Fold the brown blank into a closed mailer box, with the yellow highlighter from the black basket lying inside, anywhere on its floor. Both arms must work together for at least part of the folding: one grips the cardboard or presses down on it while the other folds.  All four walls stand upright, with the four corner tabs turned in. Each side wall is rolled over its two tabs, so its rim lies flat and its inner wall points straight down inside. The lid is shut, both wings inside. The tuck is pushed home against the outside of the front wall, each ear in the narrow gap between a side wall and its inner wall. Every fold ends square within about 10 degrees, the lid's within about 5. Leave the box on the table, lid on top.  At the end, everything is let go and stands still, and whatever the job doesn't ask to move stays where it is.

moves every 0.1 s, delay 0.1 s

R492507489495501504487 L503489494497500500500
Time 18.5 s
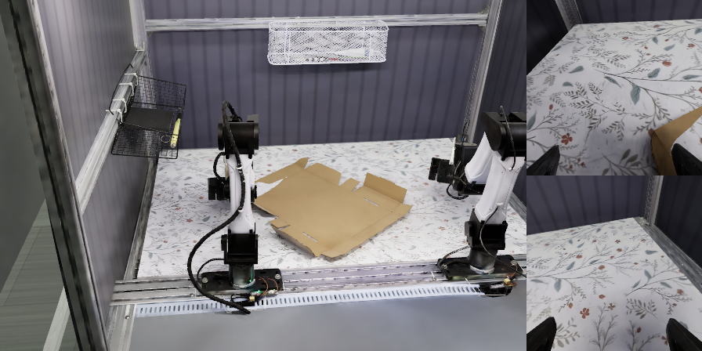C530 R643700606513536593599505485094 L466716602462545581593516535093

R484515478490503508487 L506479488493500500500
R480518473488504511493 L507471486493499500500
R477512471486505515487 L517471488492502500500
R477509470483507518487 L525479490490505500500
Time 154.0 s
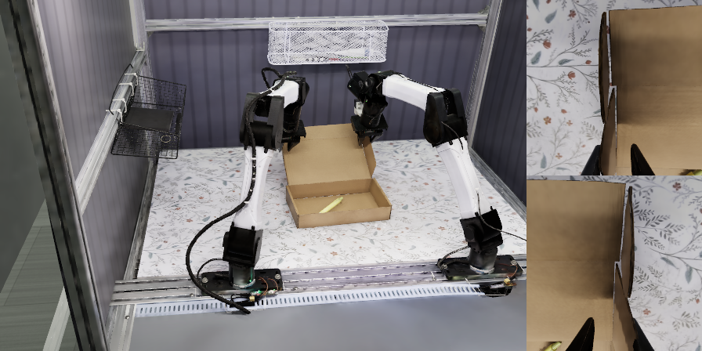C530 R578691630498595531598496517029 L513695617489594531598506517023

R502506498497500498494 L500506499497499501494
R501506499497500498494 L501505500498500501494
R501506499497500499494 L501505500498500501494
R501506499498500499494 L501503499499500501494
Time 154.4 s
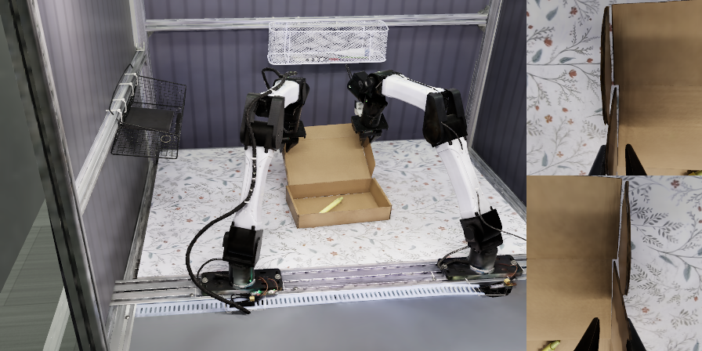C530 R579691629499595530598496517022 L513695617488595530598507517015

R501505498498500499494 L501501500499500500495
R501502499499500499494 L500499500500500500495
R501502499499500500495 L500500501500500500495
R500501500500500500495 L500500500500500500495
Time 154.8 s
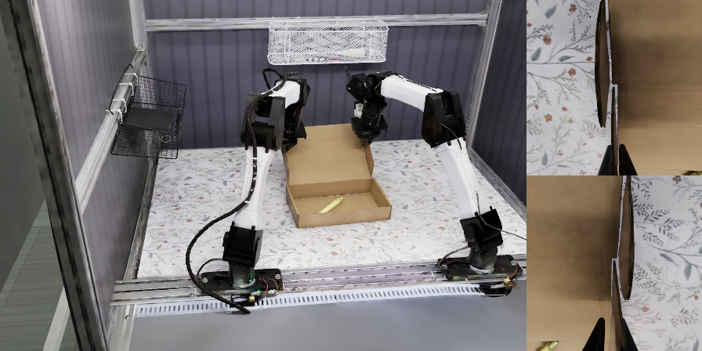C530 R579693629500596528598495517012 L513696617487595528598508517003

R500499501500500500495
R500499501500500500495
hold
L499500500500500500507
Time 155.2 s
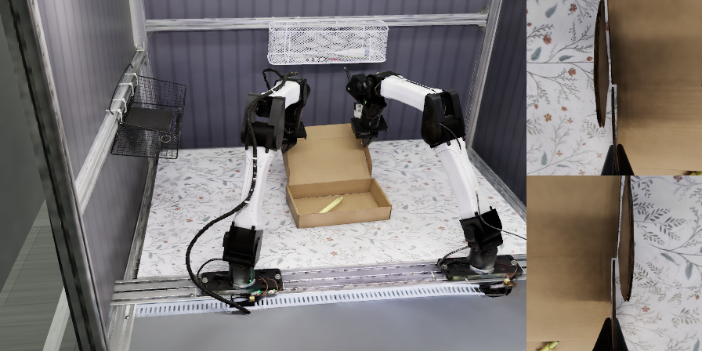C530 R579693629500596528598495517002 L514696617487595528598508518001

hold
hold
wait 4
R500490506509501502500 L502491508508501501500
R500480512517502503500 L504482515517502502500
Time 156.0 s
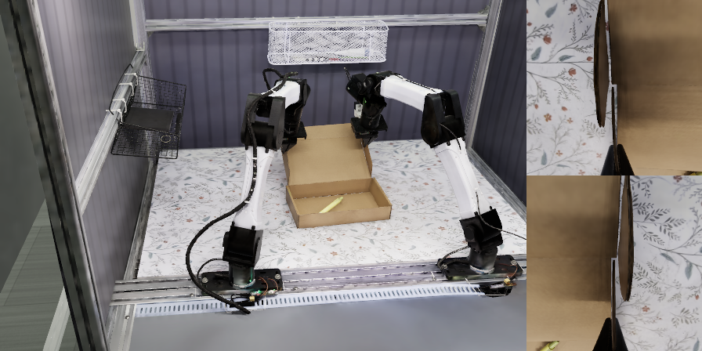C530 R579693629500596528599495516002 L514696617487595529598508518001

R502476510524504504500 L505477517524503503500
R503471509528505505500 L506473517528504503500
R504470509531505504500 L507471518530504503500
R504469511531505504500 L507470519531504502500
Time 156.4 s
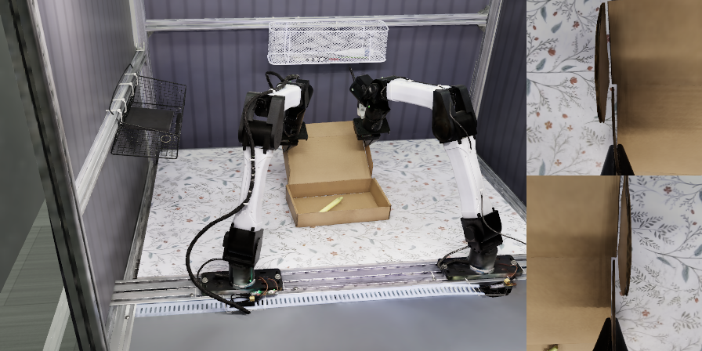C530 R580691627498591541599496514002 L514694617486590541598508516002

R503469512532505504500 L506470519531504502500
R503469511532505504500 L506470519531503502500
R503469508532505504500 L505470515531502502500
R503469504531505503500 L504470510531502501500
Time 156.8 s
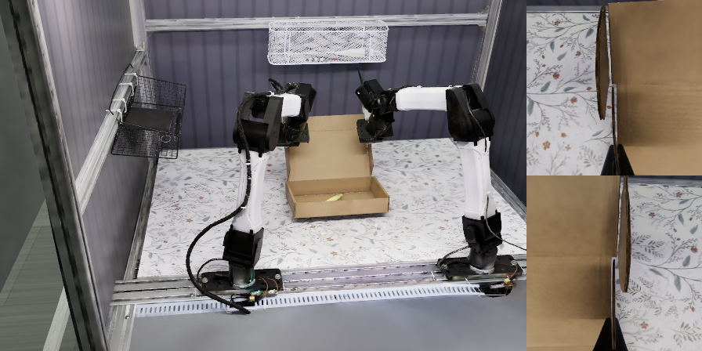C530 R581688626498582558599496510002 L515691619486580559599507515002

R502468499531503503500 L504470501530501501500
R502468494531503504500 L504470496530501501500
R503468491531502504500 L504470492530500501500
R503468489531502504500 L503470490530500501500
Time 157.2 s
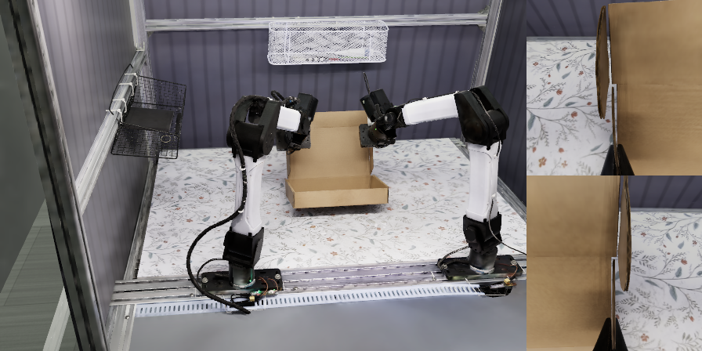C530 R582686623498567574600496507002 L516689618485564575599506515001

R503469488531502504500 L503470489531500501500
R503468487531502505500 L503470488531500500500
R503469485531502505500 L503470487531500500500
R504469484531502506500 L503470486531500500500
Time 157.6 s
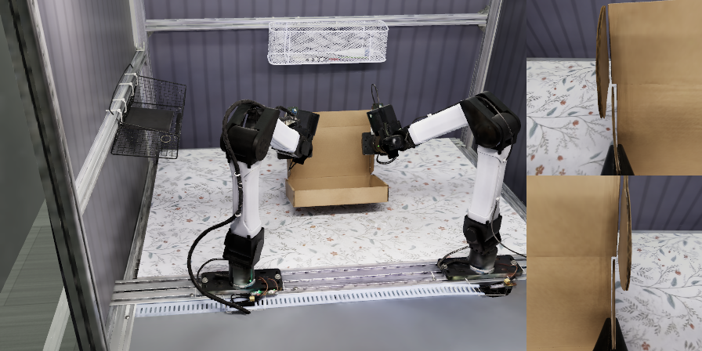C530 R583684617497546589600496506002 L516687612484543589599504516001

R504469482532502506500 L503470484531500500500
R505469481532501506500 L502470483531499499500
R504475481528501505500 L502476483528500500500
R504481484524501504500 L502482486523500500500
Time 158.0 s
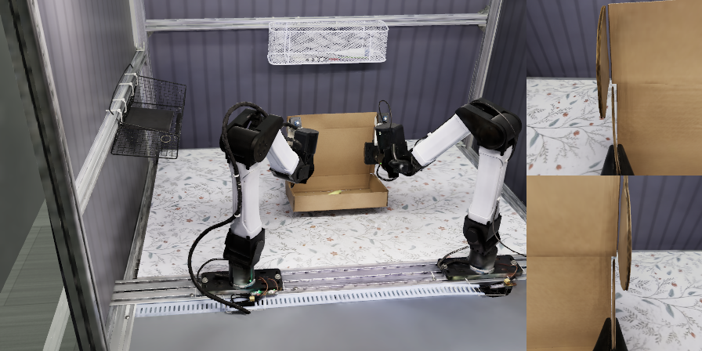C530 R584683610496524597600497505002 L517686606484521596599502516001

R504486486520501503500 L501487487519500500500
R504485489516500503500 L501485490515500500500
R504486490512500502500 L502488492511501500500
R503489491509500501500 L502490494508501501500
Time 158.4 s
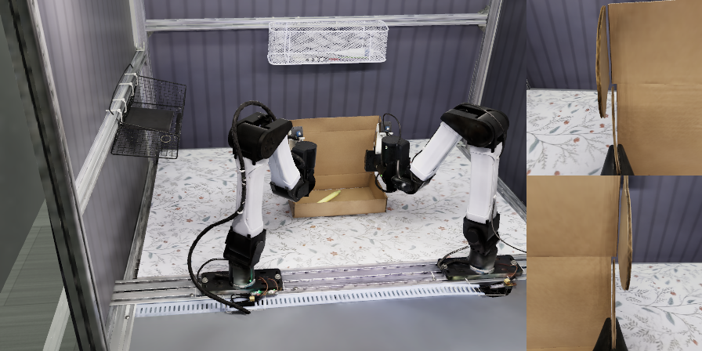C530 R584683607496511599600497505002 L517686603483508598599501517001

R503494491507500501500 L501495494506501501500
R503499491506500500500 L502500494505502502500
R503501491505499499500 L502502493504502502500
R503499492505499499500 L502500494504502502500
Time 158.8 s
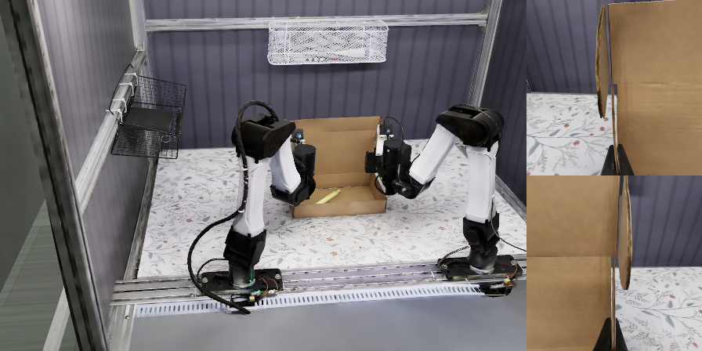C530 R584684606496507600600497504002 L517686602483504598599501517001

R503496493504500499500 L502497495503502502500
R502496494504500499500 L502498496502502502500
R502497494503500499500 L502498496502502502500
R502498494503499499500 L502499496502501502500
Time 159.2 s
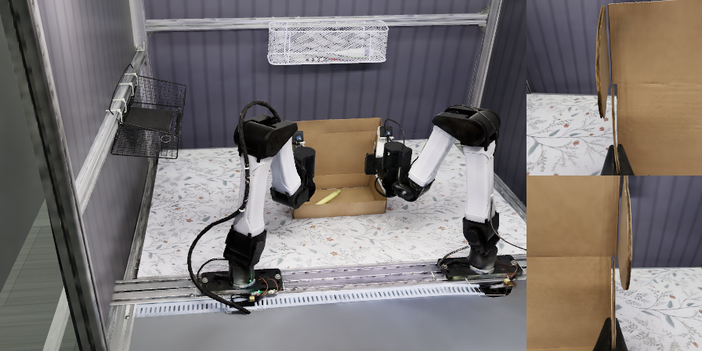C530 R584684605496506600600497504002 L517687602483503599599501517001

R502498494 L502499496
R502499495 L502500497
R501498497 L501499497
R501498497 L501499497501502502500
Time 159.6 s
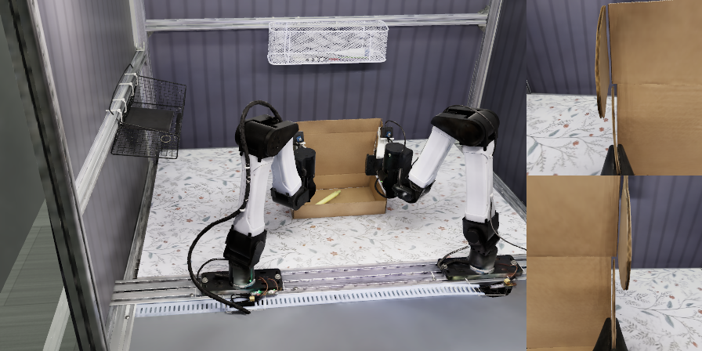C530 R584684605496505600600497504002 L518687602483502598599500517001

R501498497 L501499497501502502500
R501498497 L501499497
R502499497 L501499497
R501499498 L501500498
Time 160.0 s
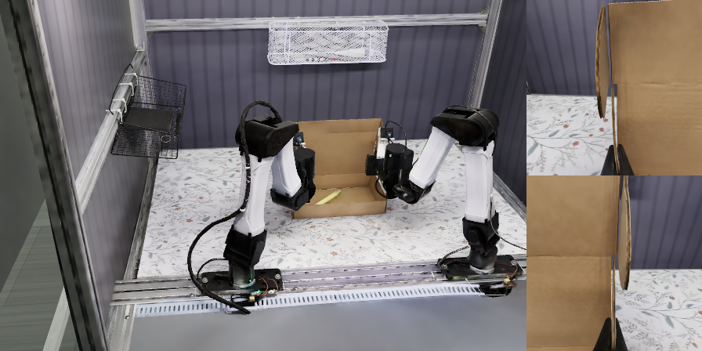C530 R584684604495504600600497505002 L518687601483501599599500517001

hold
hold
hold
hold
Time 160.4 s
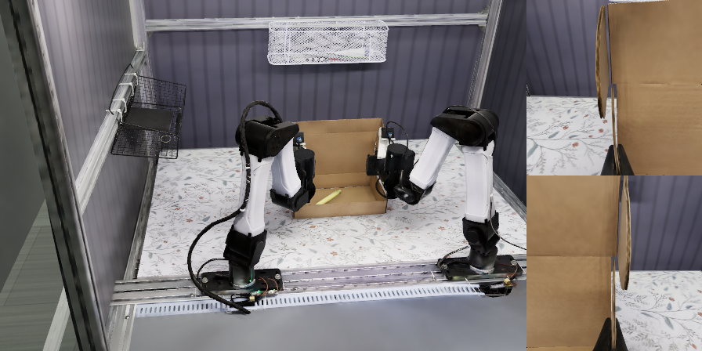C530 R584684604495503600600497505002 L518686601484500599599500516001

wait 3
R500502500 L501502499500500500500
R500502500500500500522 L500502499500500500520
R500502500500500500522 L500501499500500500520
R500501500500500502514 L501498500501500497512
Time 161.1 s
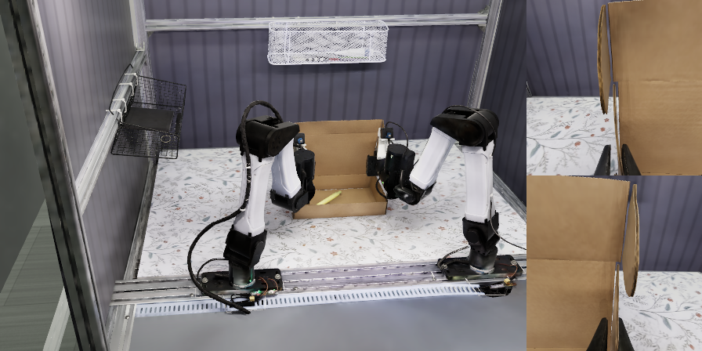C530 R584684604495503600600494505015 L518687601484501599599504516015

R500499500501500504500 L501496500502500495500
R500498500501500505500 L501496501502500495500
R500498500501500505500 L501495501502500495500
R500503492496498503500 L502502493497502496500
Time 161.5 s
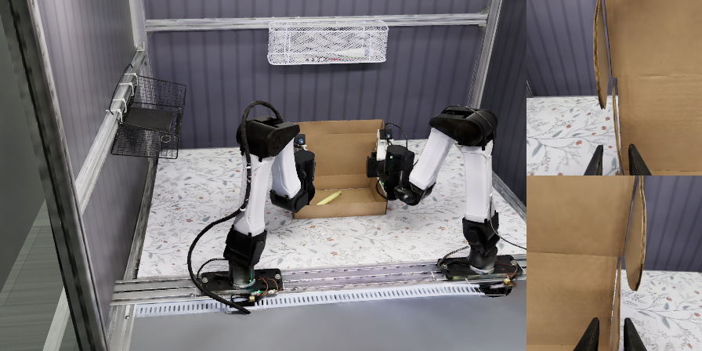C530 R584685604495504600600493505022 L518688600484501599599505516021

R500508486492496501500 L503508486492504498500
R500511482489494498500 L502511482489505500500
R500506486491495499500 L501509485490505501500
R500502488494496500500 L501506488493505500500
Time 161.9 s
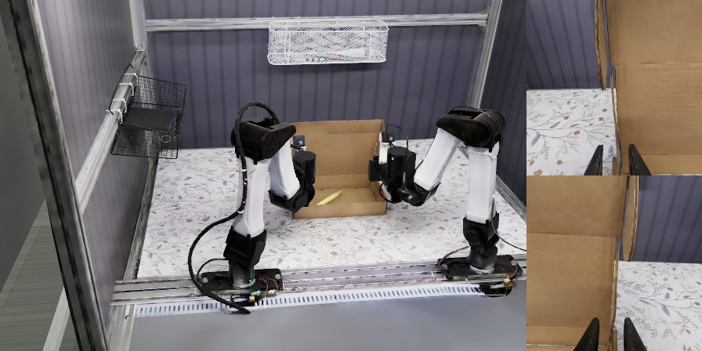C530 R585687600493510599600494508022 L518689597487508599599504513021

R499502489495496500500 L502505488494504500500
R498499489496496500500 L502501488496504500500
R499495490497496501500 L502496489498504499500
R499494491498496501500 L500495491499503499500
